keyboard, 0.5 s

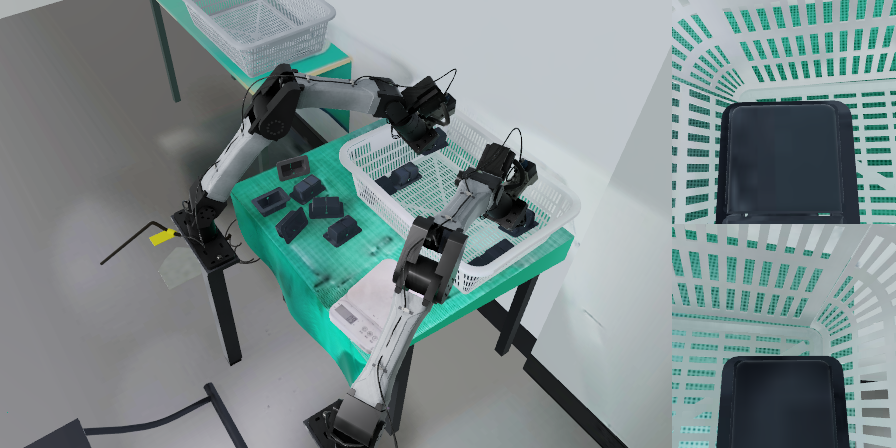R 403 1026 939, 61 74 28, 61 -21 -76, 34. L 218 995 1163, 41 79 45, 57 16 -81, 35. Camera 1124, 0 74 67, 100 0 0

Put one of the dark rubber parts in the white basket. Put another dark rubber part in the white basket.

R> a1 x4 L> d5 f15 w9 x5
